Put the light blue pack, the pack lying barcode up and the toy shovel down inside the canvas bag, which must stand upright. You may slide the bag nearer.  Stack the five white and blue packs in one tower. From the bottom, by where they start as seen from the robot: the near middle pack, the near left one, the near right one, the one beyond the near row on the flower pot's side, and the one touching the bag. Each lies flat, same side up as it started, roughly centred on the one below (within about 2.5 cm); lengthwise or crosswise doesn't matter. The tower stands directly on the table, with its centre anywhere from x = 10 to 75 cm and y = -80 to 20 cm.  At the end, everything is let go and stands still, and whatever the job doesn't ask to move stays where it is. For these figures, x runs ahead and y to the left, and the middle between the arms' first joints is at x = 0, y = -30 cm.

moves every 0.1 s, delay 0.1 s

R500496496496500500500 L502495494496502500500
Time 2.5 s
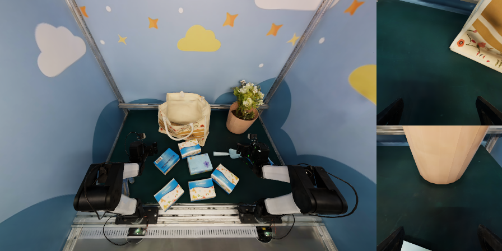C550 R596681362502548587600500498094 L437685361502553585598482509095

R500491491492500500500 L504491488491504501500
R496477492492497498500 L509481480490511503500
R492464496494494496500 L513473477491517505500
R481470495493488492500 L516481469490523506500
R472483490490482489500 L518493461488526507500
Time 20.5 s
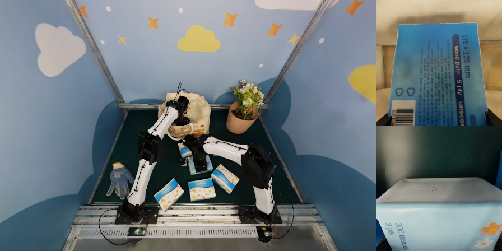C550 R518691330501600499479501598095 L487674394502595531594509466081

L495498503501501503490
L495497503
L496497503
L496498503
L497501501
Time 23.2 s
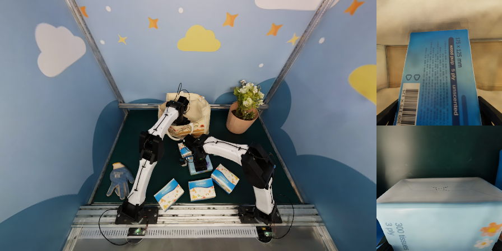C550 R518690330501600499479501598089 L486675395500595531593512466094

R501466496499501500490 L519453509513497485500
R499461494500502502490 L522436510516496482500
R497461491500503504490 L522428509517496481500
R496463489500503506490 L522427507517497481500
R495464486499503507490 L520430504516497481500
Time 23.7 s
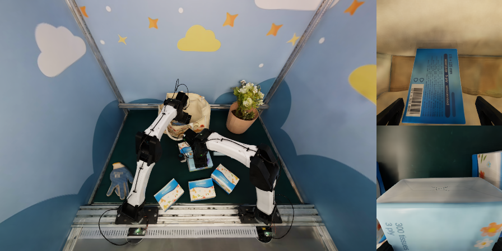C550 R516676330496600503482496598089 L490660398511589545596503471094

R494464484499503508490 L518432502515497481500
R493462484499503509490 L516430498515497480500
R492461483500503510490 L515428496515497480500
R493457481499504511490 L512422493516496479500
R493455480499504512490 L509416491518496478500
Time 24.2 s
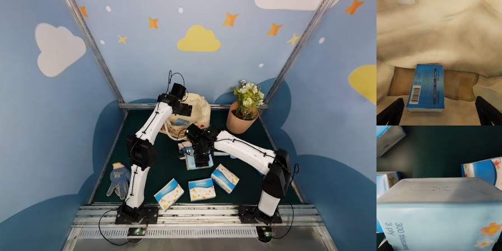C550 R514661326484599506486492599089 L493639398523577559597489476094

R495446476498505515490 L502415486518496478500
R496440473498506518490 L496413483519496479500
R498443472498505518490 L495428480518498485500
R499449474497504516490 L494445479516500491500
R499457476496504514490 L495460478514501496500
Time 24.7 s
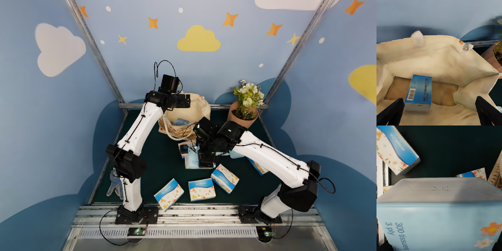C550 R514638317464593509494487599089 L491615390532560573595477478094

R498473483496503510490 L498471485511502497500
R499475482495503510490 L497470480512502498500
R501470481495503511490 L495467473514502499500
R502463478496503514490 L492463464516503500500
R500467482497502512490 L495460471516503500500
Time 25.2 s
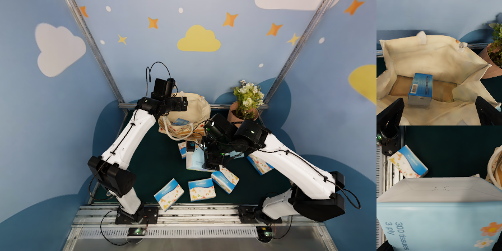C550 R517626310453588509500490600089 L487612380532556576595478476094

R502467481496502513490 L496458471517503499500
R502468481495502513490 L496464470517503500500
R504466479494502514490 L494472464515503501500
R503470484495502512490 L495471471514502501500
R504468484494502513490 L494467470515502500500
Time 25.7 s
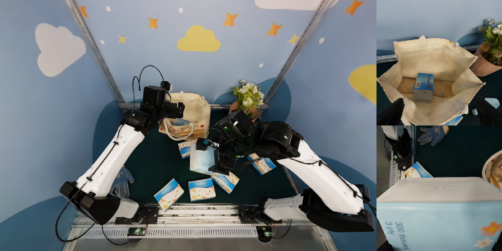C550 R521612303440579508504493600089 L484604366534546582594483471094

R505468484492503514490 L494468468516502500500
R507466483491504515490 L492473462515503500500
R505471487493503512490 L494474470514502500500
R505468492490505514490 L494472470514502499500
R505467497486508515490 L495474469514503499500
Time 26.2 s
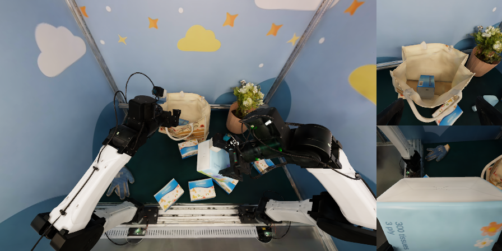C550 R526600296429570506509500600089 L480597353535535587594487467094

R502472510482512514490 L498482477510503500500
R498475517481513513490 L499484487508502499500
R492484529480513512490 L502486497506501499500
R487493539478513510490 L503492500504501500500
R484501546478513508490 L504492500503501500500
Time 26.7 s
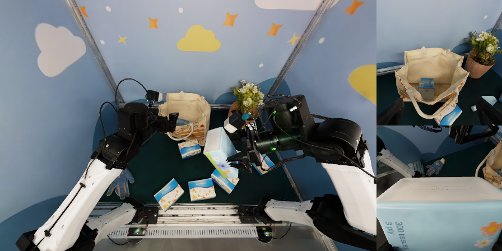C550 R529592306421561509530526592089 L479595347537530588593489465094

R484501549480512508490 L504492500503501500500
R486499539485509508490 L503493500503501499500
R488498539487509509490 L502493501503501499500
R488498542488509510490 L501494501
R489498542489509509490 L501497500
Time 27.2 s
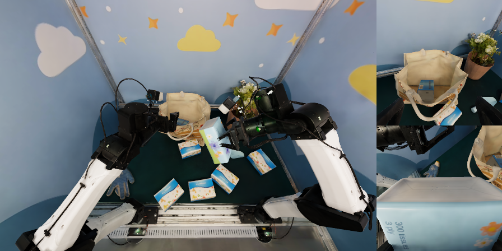C550 R527595320420559510543546578089 L480593347537527589593490464094

R489501547489509509490
R490502549488510510490
R491501545489509510490
R492501547489510511490
R492500549488510511490
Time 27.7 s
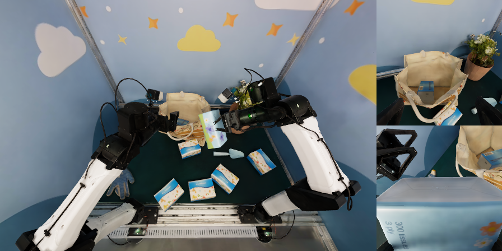C550 R527598334418556512550560563089 L480593347537527589593490464094

R492499543490509511490
R492499546489510512490
R492500548487511514490
R492499540490508512490
R491500543489509513490
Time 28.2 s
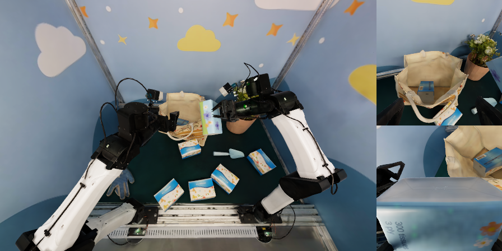C550 R526599349415549518552575541089 L480593347537527589593490464094

R489498544487509515490
R486494547486511517490
R483494549484512519490
R478493546484512519490
R475490542484512520490
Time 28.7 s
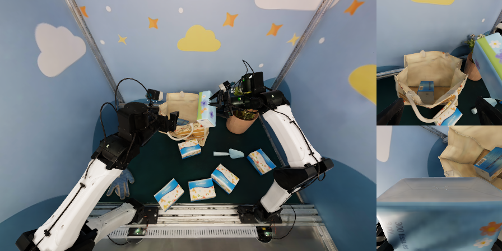C550 R522597362411538524542589516089 L480593347537527589593490464094

R469494537484511520490
R464498534484511520490
R458502528484510520490
R456503527485511519490
R458502524486511518490
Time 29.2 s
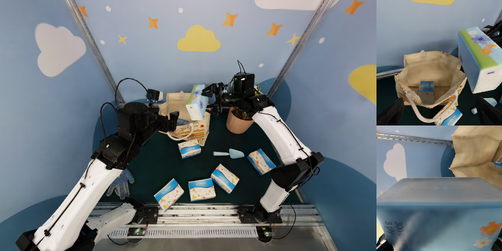C550 R511597368407527527525596492089 L480593347537527589593490464094

R463501521489511517490
R469502519491511515490
R479502518495509511490
R483501516498508509490
R485502514500506508490
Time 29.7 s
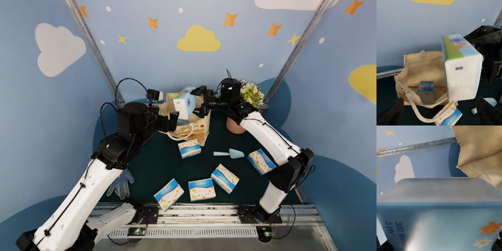C550 R500597369407518532510596475089 L480593347538527589593490464094

R485506512499505507490
R485507510499504506490
R486504509500504506490
R487504509501504506490
R487506509501504505490
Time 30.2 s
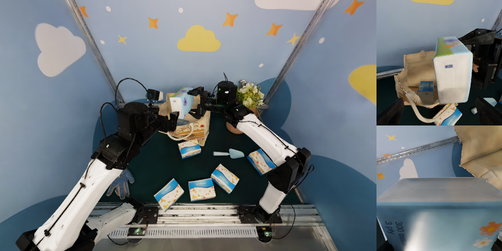C550 R496599369407516534505595470089 L480593347538527589593490464094

R488505509501504505490
R491502509502503504490
R493502510503503504490
R495502510504503503490
R495503510504502502490
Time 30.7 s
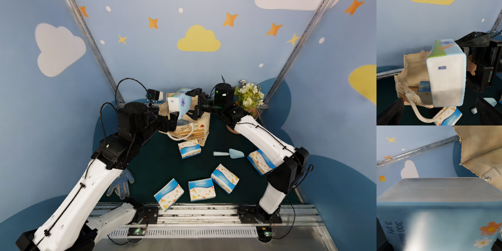C550 R494600369407514535502595468089 L480593347538527589593490464094

R495503509504502502490
R495502508504502502490
R495503508503501502490
R496504507
R497503505
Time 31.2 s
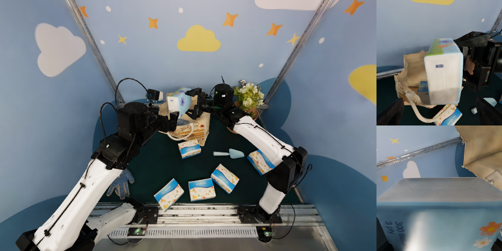C550 R493600370408512536501596470089 L480593347538527589593490464094

R499501502
R500498500
R501497499
R501498499
hold
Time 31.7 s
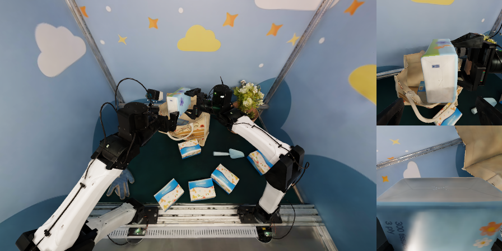C550 R493601371408511537500596471089 L480593347538527589593490464094

hold
L505504509
L510507518502500499500
L513511526
L515514531501500500500
L512511524
L510507521
L508503519
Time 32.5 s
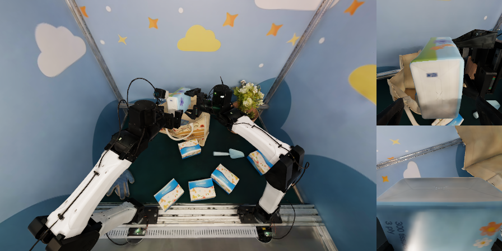C550 R493601371408511537500596471089 L484597355538528588593490464094

L508502519
L506503517
L505502515
L504500514501499500500
L504499514
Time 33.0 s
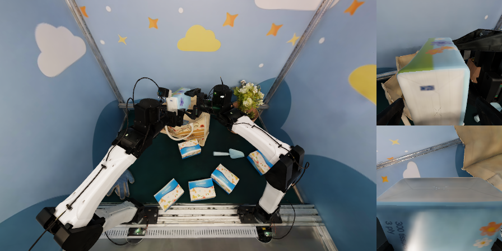C550 R493601371408512537500596471089 L486599359538528588592490463094

L505500515
R500498499 L504498515
R500498500 L503496513
R500498500 L501494510503499499500
L500494508503499499500
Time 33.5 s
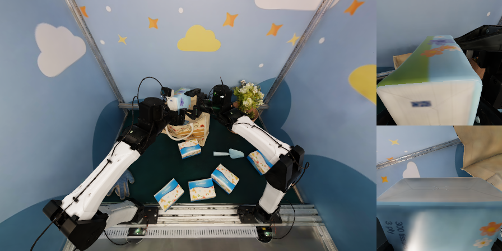C550 R493601371408512537501596470089 L488601361538530588593490463094

R500498500 L500493507503499499460
L500494507503499499460
R500498500 L500494507503499499460
R500498499 L501494506502500499460
R500498500 L502494506502500499460
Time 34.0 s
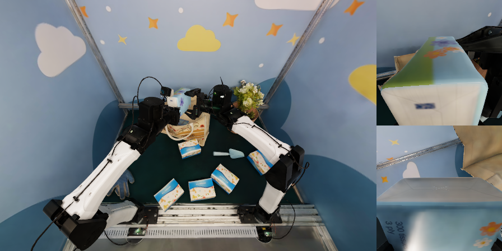C550 R493601371408512537500596470089 L487601362537530588593490464046

R500498499 L502494505502500499460
R499498498 L500494503502500499460
R498498497 L499494502502499499460
R498498497 L499494502
R498498497 L499495502
R498498497 L500495501
R498499497 L500495501
R498499497 L500496501
R498499497 L500496501
R498499497 L500496501
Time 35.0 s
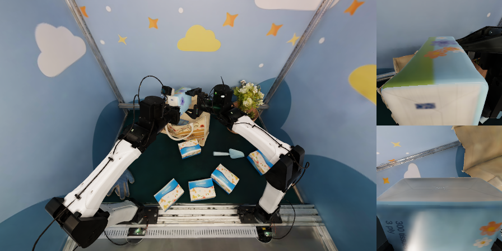C550 R494600372408511539500596471089 L488600363538529588592491463045

R498500497 L500496501
R498500497 L500497501
R498500497 L500497501
R498500497 L500497501
R498500497 L500497501
R498501497 L500498500
R498501497
R498501497
R498502497 L499498501
R498502497 L499499501
R499502498
R499502498499499500514
R499502497499499500506
R499502498
R500503499
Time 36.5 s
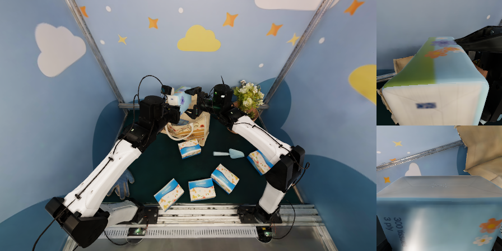C550 R493599372408510539499596472094 L488599363538528588593490464045

R512503493499498499500
R524502487
R536502481499497499500 L499502500
R543501479500496498500 L494502502
R537501483500496498500 L486502506500495501490
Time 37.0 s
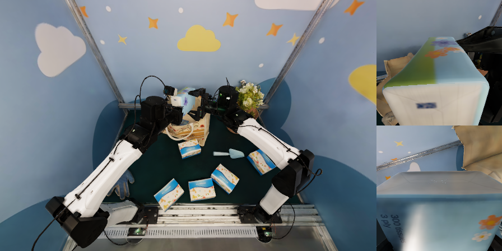C550 R502599366408511538500596471095 L494599360548527583588488454045

R539505484502495496500 L479502510501491502490
R544511484503494493500 L473503513501487503490
R541514485503494492500 L470504514500486503490
R540525489506492487500 L470510521494485508490
R536532499511493484500 L488523515484494513490
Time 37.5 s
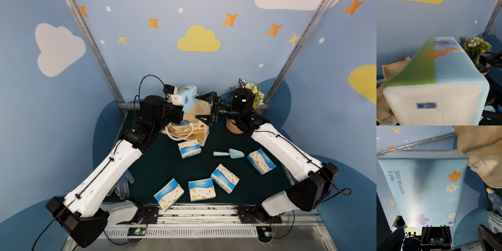C550 R513598355404514526508597479094 L487595366536524590593489466045

R533544507513493482500 L509534512475504516490
R532549510514493481500 L514547510469508517490
R531548510516492481500 L509556512466507516490
R530548510517491481500 L503561513465506515490
R530548512517491482500 L498557514467505509490
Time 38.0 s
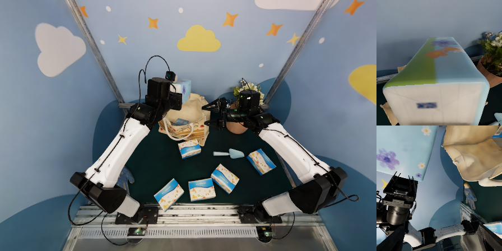C550 R520608352405526515526596498094 L488598380529543586596493472045

R530547513517491483500 L496551513470505504490
R525539514513494486500 L499543500475506501490
R526540513513494486500 L507525493481509495490
R527541512515492485500 L516509488485512489490
R531546512516491483500 L527499486488517486490
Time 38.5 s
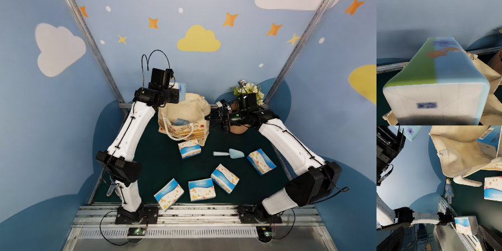C550 R526619350408538505538589525094 L484602392529553580596486475045

R533549511516490481500 L533501484489519486490
R533550509515489481500 L538528482483520491490
R534549508515489480500 L542550484479520496490
R530542509511493483500 L536555484478517499490
R532543508511492482500 L532560484478515502490
